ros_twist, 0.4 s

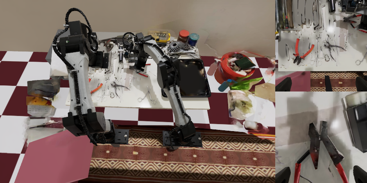R 464 52 32, 5 21 -98, 98 -19 1, 94. L 273 243 295, 44 0 -90, -1 -100 0, 94. Camera -165 26 846, 47 3 -88, 4 -100 -2

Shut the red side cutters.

right_twist: {linear: {x: -0.004, y: -0.003, z: -0.024}, angular: {x: -0.03, y: 0.05, z: 0.01}}
right_gripper: {position: 0.094}
left_twist: {linear: {x: 0.000, y: 0.000, z: 0.000}, angular: {x: 0.00, y: 0.00, z: 0.00}}
left_gripper: {position: 0.094}
